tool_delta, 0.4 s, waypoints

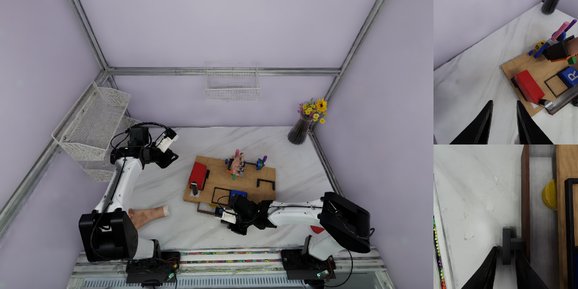R 69 866 262, -45 89 10, 20 -1 98, 25. L -182 663 486, 47 70 54, 75 1 -66, 38. Camera 883, 1 77 63, 100 -1 0

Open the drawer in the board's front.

R500500500500500500496 L500501502498500500499
